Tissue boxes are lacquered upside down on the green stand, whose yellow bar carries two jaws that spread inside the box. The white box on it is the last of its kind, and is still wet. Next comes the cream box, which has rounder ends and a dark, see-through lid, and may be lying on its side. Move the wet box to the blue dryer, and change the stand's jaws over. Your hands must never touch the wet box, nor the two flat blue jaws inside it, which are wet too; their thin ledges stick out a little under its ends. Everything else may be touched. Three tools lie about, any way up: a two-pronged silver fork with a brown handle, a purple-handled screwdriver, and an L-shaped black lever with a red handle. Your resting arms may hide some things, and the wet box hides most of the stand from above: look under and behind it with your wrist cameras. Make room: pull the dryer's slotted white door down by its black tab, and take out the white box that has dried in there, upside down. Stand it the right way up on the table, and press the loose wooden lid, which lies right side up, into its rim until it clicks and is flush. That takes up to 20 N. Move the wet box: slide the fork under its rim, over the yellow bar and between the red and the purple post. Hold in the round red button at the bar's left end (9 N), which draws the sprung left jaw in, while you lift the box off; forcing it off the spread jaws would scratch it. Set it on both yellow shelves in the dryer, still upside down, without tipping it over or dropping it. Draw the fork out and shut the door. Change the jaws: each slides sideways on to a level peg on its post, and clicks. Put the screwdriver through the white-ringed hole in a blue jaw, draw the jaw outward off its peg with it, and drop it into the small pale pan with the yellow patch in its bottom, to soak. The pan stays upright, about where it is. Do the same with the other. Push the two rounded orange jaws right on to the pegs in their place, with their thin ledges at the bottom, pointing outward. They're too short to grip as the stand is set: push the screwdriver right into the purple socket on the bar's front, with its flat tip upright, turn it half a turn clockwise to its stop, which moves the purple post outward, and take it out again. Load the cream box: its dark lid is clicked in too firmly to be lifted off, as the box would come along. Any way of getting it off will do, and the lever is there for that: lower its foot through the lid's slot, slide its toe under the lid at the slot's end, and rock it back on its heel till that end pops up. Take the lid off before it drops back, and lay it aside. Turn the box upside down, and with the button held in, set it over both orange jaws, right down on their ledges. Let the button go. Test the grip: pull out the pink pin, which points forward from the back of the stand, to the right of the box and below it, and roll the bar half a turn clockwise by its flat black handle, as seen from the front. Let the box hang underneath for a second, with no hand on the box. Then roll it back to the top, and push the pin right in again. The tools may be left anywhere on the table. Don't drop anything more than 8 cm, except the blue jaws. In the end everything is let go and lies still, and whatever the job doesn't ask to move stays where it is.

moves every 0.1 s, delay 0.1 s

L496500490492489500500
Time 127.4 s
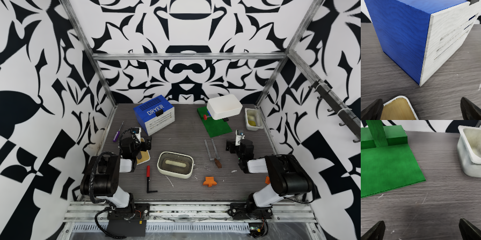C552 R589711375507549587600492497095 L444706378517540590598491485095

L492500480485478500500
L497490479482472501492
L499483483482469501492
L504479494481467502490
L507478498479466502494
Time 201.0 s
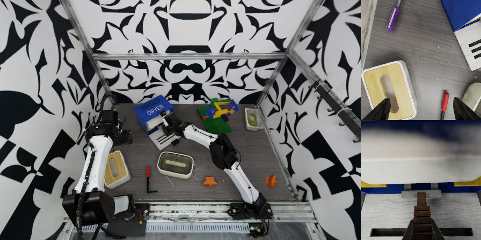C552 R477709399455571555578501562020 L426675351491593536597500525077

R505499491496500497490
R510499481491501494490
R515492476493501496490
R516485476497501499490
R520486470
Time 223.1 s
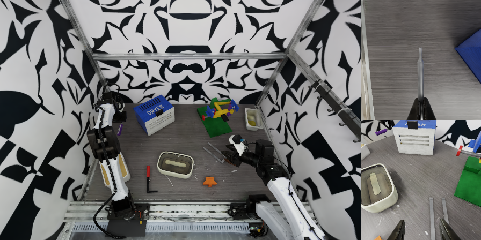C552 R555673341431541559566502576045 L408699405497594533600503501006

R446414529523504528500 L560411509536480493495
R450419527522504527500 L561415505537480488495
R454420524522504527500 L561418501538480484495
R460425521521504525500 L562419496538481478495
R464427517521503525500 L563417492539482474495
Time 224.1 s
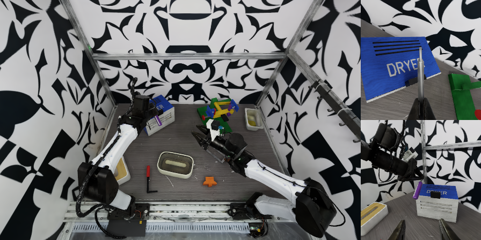C552 R518646352419494558558504581044 L462658395509556583586454522006

R495474502506502508500 L544433470528494456495
R500478501505502507500 L535440471525496459495
R501479501504502506500 L528445472522498462495
R501480501504502506500 L521450475519499466495
R500482502503502506500 L517452476518500468495
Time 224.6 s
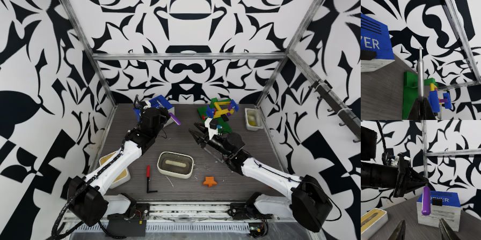C552 R515643353419488557557503582044 L483646382525529592556418511006

R500482502503502506500 L515456476516500468495
R500482501503502505500 L514460474515501468495
R500485502502502504500 L513465477513502474495
R500489501502501503500 L511469480511503479495
R500494501 L504469486510502485495
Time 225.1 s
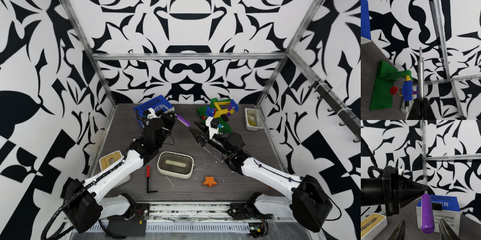C552 R515640353420485558558503581044 L492642374533513593529404503006

L498470490509501489495
L495470492509500491495
L494472492509500492495
L494473492509500493495
L494474492508500494495
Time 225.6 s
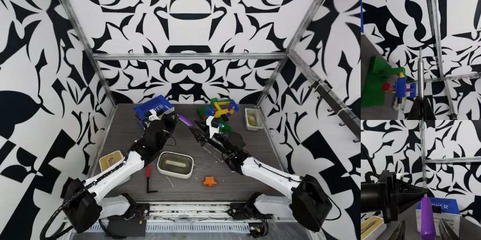C552 R515638353421482558559503581044 L494640372536509593522402501006

L495476493507500495495
L497483496505500496495
L500493499502500498495
hold
L502503501
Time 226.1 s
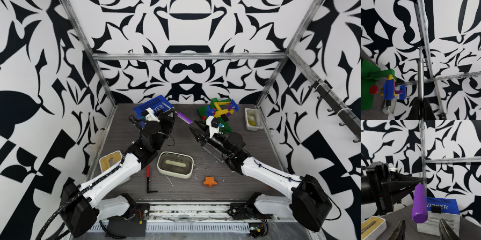C552 R515638353421482558559503581044 L493633370536500593516401494006

L502504501
L501504501
L501503501
L501504501
L501503501
L501503501
L501503501
L501503501
L501502501
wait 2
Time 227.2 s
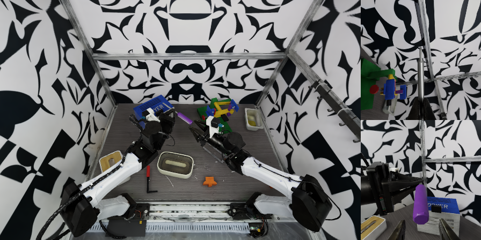C552 R515639353421483558559503581044 L493634370536500593516401494006

hold
hold
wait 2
R493499505498502500500
R485498510497503499500
R480495513498502500500
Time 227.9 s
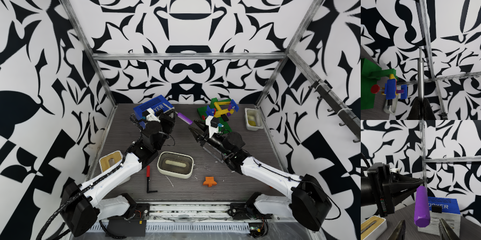C552 R513638354420483558558503581044 L493634370536501593516401495006

R483494515
R488496515
R490496514
R495498510
R499500506
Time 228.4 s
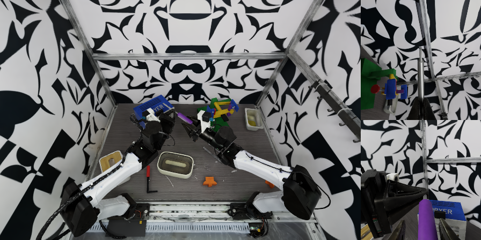C552 R506636358420484558558504581044 L493634370536501593516401495006

R501502503
R502501502
R502501502
R502501502
R502501502
hold
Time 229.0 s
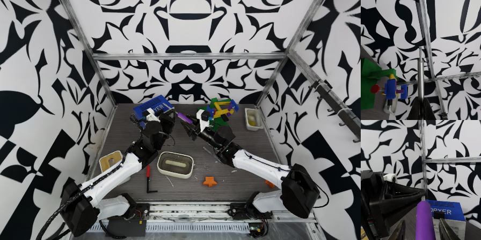C552 R506636359421484559559505580044 L493634370536501593516401495006

hold
R500501500501500500460
R500501500501500500460
R500501500501499500476
R500501499501499500481
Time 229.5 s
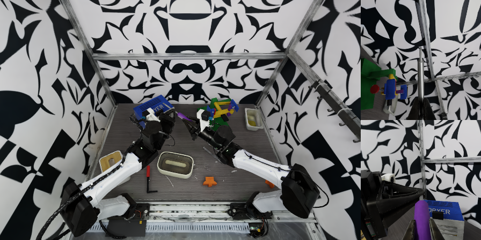C552 R506636360422484560560505580019 L493634371536501593516401495006

R500501499501499500481
R500501499501499500481
hold
hold
hold
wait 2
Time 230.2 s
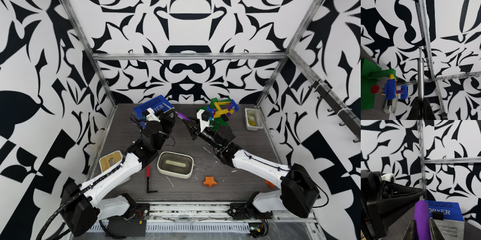C552 R506636360422483560560505580019 L493634370536501593517402495006

hold
L499500499
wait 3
L499500499501500500529
L499500500501500500529
L499500500501500500521
R501498503
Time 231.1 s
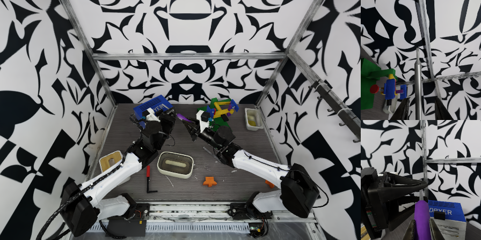C552 R505636359420483558558503581019 L493634370536501593516401495033

R502498504
R502498504
R502498503 L493507485499499504500
R501498503 L488513470497498506500
R515504498503505493490 L493508460502504509500
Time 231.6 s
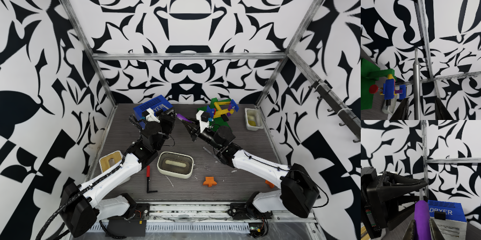C552 R505636359420483558558503581020 L493634369536500593516401494033

R529510493508508485490 L502501459507509511500
R550510490516511478490 L514510482511512518500
R565505490523513475490 L526520502512514524500
R573508492528514471490 L530525513513514525500
R573517492529514468490 L528523514513513524500
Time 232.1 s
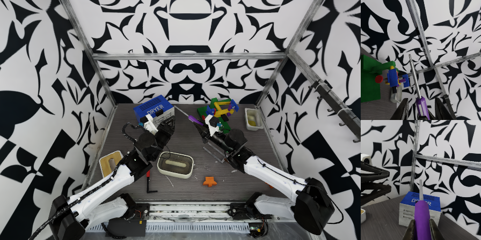C552 R522638357426489567567481571020 L495635359546497589528406482033

R570528493528513465490 L527517510517514523500
R568533493527513464490 L529511508520515523500
R563531493526512464490 L533517509526518526500
R559528492526511465490 L536524510530520529500
R551527492523510467490 L536524513535520530500
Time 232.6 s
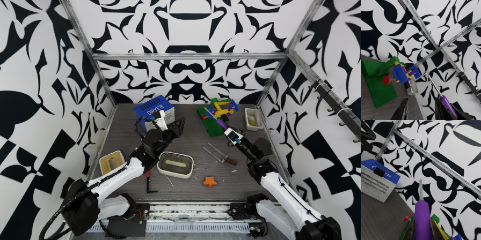C552 R555647357442492581564435540020 L505644364562496579548422459033

R546528493521509469490 L536519513539521529500
R537526494517507472490 L533518511540520527500
R532524495515506474490 L530517509540519524500
R524518495515504476490 L525514507537517520500
R521516495514504477490 L520515507534515517500
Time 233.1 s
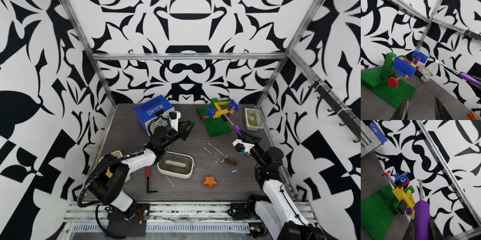C552 R575659357455495589545412518020 L516658370578496562555458428033

R524517496516506474490 L515514507530513514500
R528520497518508471490 L512514507526511512500
R532527501517511470490 L510513506521509510500
R532527504517513470490 L508512506517507508500
R520531510511508478490 L505511504510503505500
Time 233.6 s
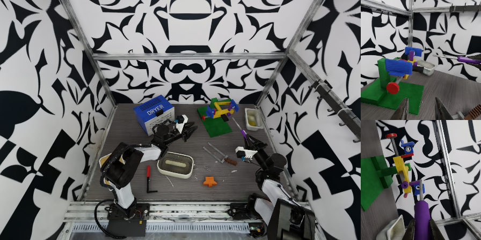C552 R589673358467497594516401503020 L523668373588494546546494411033

R510532515506503484490 L502512502504500503500
R500515521507501489490 L500509502
R494501526509500491490 L500509502
R491486528511500493490 L500510502
R494483526510501495490 L500511501
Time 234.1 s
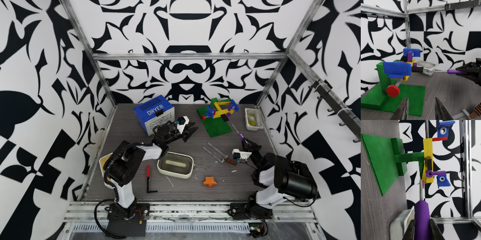C552 R592690364470505595505400507020 L523668373589493544544500410033

R498487515507502497490 L500511501
R500492507504502498490 L500511501
R501495502503501499490 L500510501
R500496501 L500506501
R499497500
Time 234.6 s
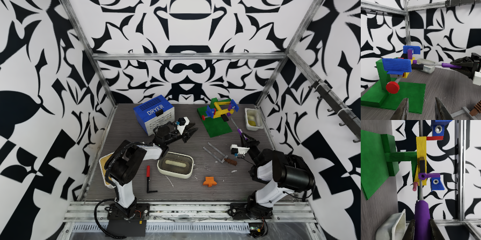C552 R591687370471499596501400500020 L523671373589495544544500410033

R499497500
R499497500
hold
hold
hold
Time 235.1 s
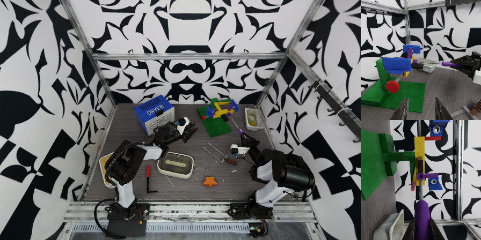C552 R591686370471498596500400498020 L523671373589495544545500410033

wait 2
R498500504
R496500507
R495500510499501500490
R496501510
R500503507497502500490
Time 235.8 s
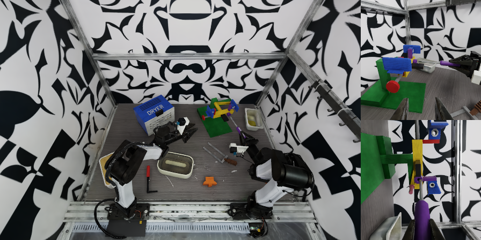C552 R589685373469497595500400496020 L523671373589495545545500411033

R502504504497502500490
R503505502497502500490
R502503501
R502502501
hold
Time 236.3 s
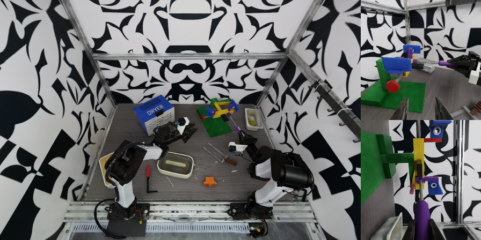C552 R589685374471498596500400498020 L523671373589495545545500411033

hold
hold
R500498499
R500497499
R500497499
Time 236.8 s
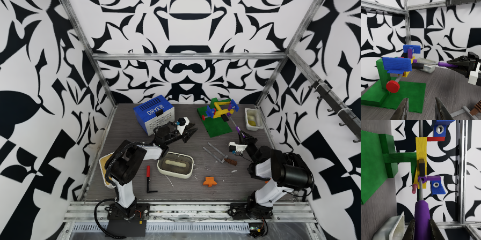C552 R589686374471500596500400500020 L523671373589495545545500411033

hold
hold
R499501502
R499501503
R498501507
R497501510
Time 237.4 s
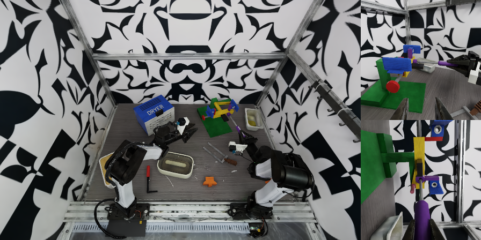C552 R589685374471499596500400499020 L523671373589495545545500411033

R497503508
R498502506
R499501503
R499501503
R499501503
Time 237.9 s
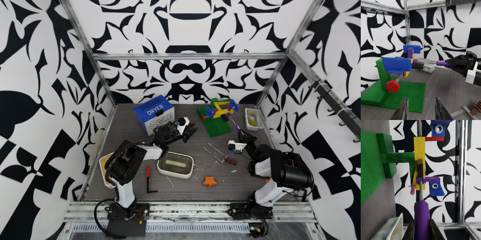C552 R588685376471499596500400499020 L523671373589495545545500411033

R499501503
R500501502
hold
hold
R498500505
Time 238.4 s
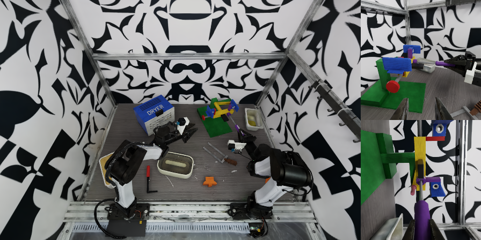C552 R588685377471499596500400499020 L523671373589495545545500411033

R496500510
R495500515
R495500516
R497500511
R498500506
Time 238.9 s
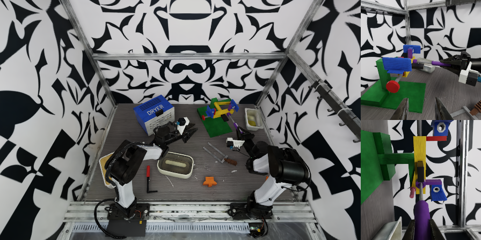C552 R587685381471499596500400499020 L523671373589495545545500411033

R499501502
R499501502
R499500502
R499500502
R499501502
R499501502
R499500502
R499501502
R499501502
R499500502
R499500502
R499501502497499509490
R499500502494499519490
R499500502490499532490
R499500502487498541490
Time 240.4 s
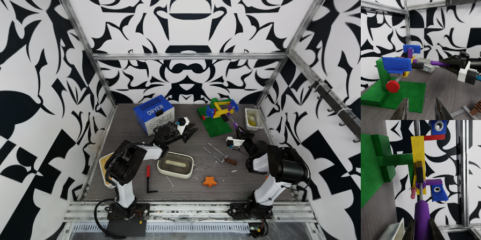C552 R587685382471499596508400501020 L523671373589495545545500411033

R499500501484498549490
R499500501483498554490
R499500501482498558490
R499500501481498559490
R499500501481498560490
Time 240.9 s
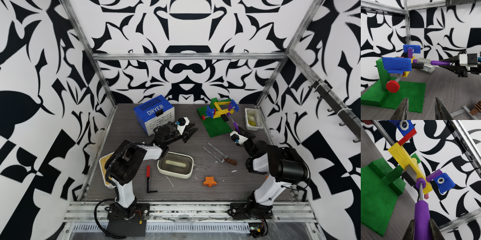C552 R587685382471499596559421517020 L523671373589495545545500411033

R499500501481498561490
R499500501481498561490
R499500501481498561490
R499500501481499561490
R499500501481499561490
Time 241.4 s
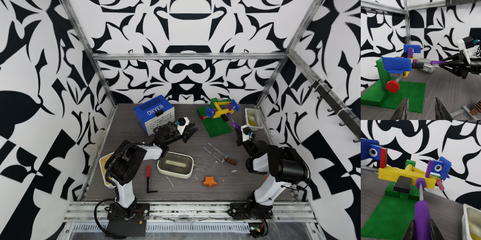C552 R587686382471499596594481528020 L523671373589495545545500411033

R499499501481499561490
R499499501481499561490
R499499501480499561490
R499499501480499561490
R499499501481499560490
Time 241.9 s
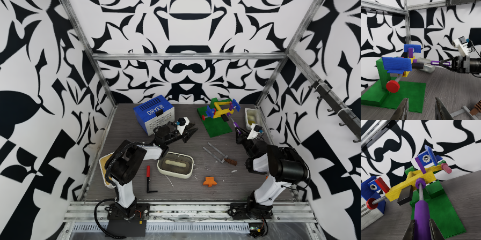C552 R588686382471499596582551525020 L523671373589495545545500411033

R499499501480499560490
R499499501481499557490
R499499501482499555490
R500499501484499550490
R500499501485499546490
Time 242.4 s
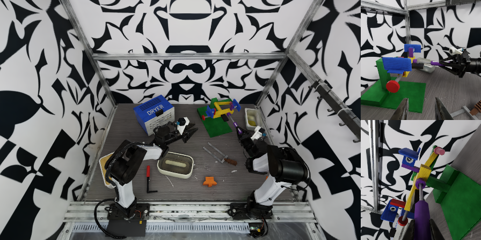C552 R587686382471499596531594510020 L523671373589495545545500411033

R500499501487499540490
R500499501488499535490
R500499501490499529490
R500499501491500525490
R500499501493500518490
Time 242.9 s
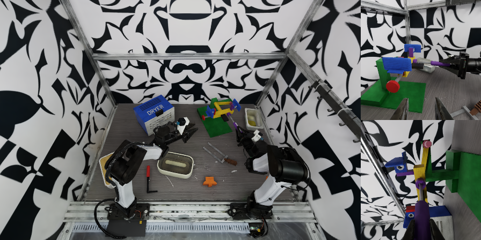C552 R587686382471499596489599497020 L523671373589495545545500411033

R500499501495500511490
R500499501497500506490
R500499501498500504490
R500499501498500503490
R500499501498500503490
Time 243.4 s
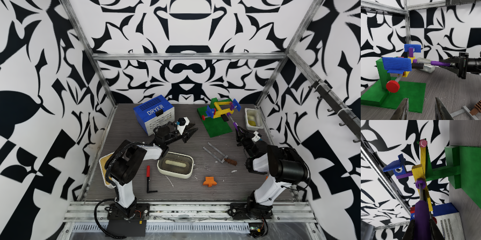C552 R587686382471499596479598494020 L523671373589495545545500411033

R500499501498500503490
hold
hold
hold
hold
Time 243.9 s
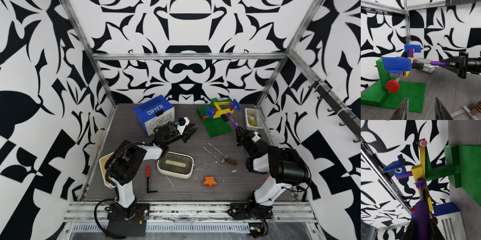C552 R587686382471500596477597493020 L523671373589495545545500411033

hold
R500500489502499495490
R501501477504497490490
R503502466504496489490
R504504454504495489490
R507508443503495484490
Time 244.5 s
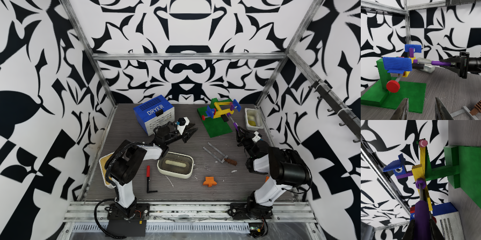C552 R588686379471501596480598493020 L523671373589495545545500411033

R507514440502495478490
R502508451503495472490
R499499457505495468490
R497491466508495466490
R497493472508496467490
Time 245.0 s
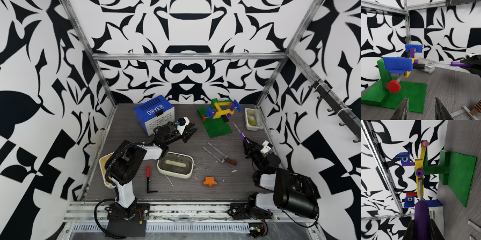C552 R592685362471503596498600496020 L523671373589495545545500411033

R499500481506497469490
R500501487506497469490
R501499489508497465490
R501494489511497459490
R502489490516498453490
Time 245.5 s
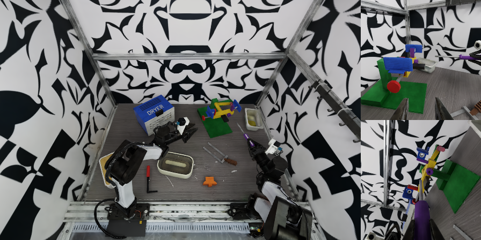C552 R593677355471501596533594509020 L523671373589495545545500411033

R503488492518499448490
R505490498519500446490
R507488502520501444490
R508489509521502444490
R509490514522503444490
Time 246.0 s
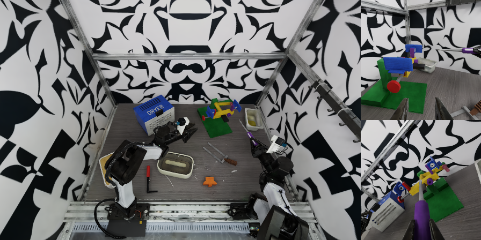C552 R596671354472499596576561523020 L523671373589495545545500411033

R508502522517502453490
R507513528512500461490
R503510536511500468490
R500500541512501472490
R499489540513501478490
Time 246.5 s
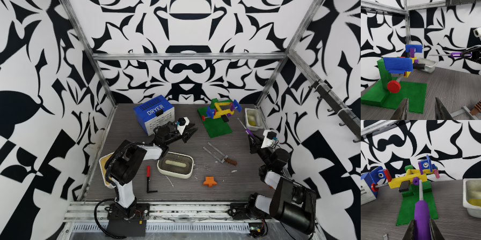C552 R598677365470505595594519528020 L523671373589495545545500411033

R502487536512502484490
R507490528510503488490
R508495523507502491490
R506496512506502493490
R503497505505501493490
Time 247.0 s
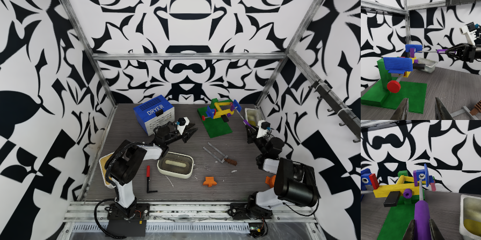C552 R599675379471502596596506529020 L523671373589495545545500411033

R501498499505500494490
R500499499504500494490
R500499499504500494490
R500500499504500494490
R500501499503500495490
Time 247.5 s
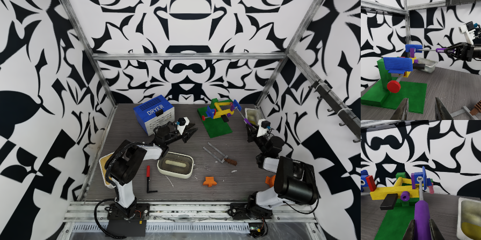C552 R599674380472500596596503528020 L523671373589495545545500411033

R500502498502500497490
R500502498
R498504500
R497507502
R497507502
